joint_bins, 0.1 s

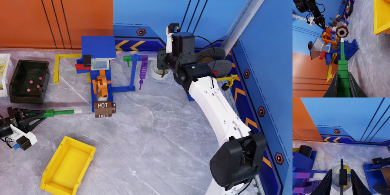R joints 13 108 100 -26 6 5, 540 -201 250, 82 6 -57, 8 -100 0, 37. L joints 16 100 41 21 78 108, 359 234 123, 42 -90 -13, -36 -3 -93, 20. Camera 6 2 847, 50 -16 -85, -9 -99 14

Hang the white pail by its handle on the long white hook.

128 126 128 126 128 128 104 128 128 128 128 128 128 20
